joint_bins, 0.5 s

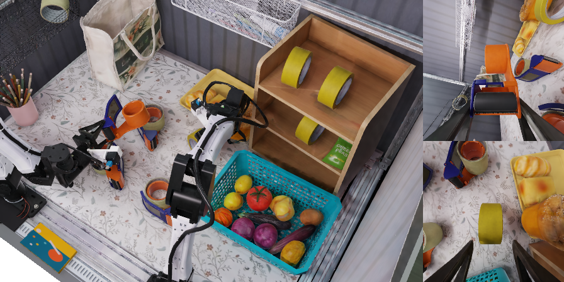R joints 14 117 102 -57 -24 -55, 435 -126 121, 17 47 -86, 95 -30 3, 63. L joints -63 82 14 66 -63 73, 261 124 166, 100 1 0, 0 -27 -96, 60. Camera -249 -593 1248, 49 33 -81, 55 -83 -1

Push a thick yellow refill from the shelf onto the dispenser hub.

129 130 124 134 128 131 182 128 128 128 128 128 128 54
